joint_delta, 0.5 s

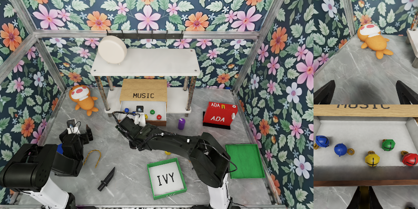R joints 56 110 83 -27 41 44, 360 23 143, 78 -1 -62, -2 -100 0, 12. L joints -1 93 14 65 -19 -1, 369 353 98, 92 31 -24, 30 -95 -7, 95. Camera -130 -44 883, 64 -1 -76, 0 -100 1

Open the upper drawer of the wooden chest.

R512489500470493510496
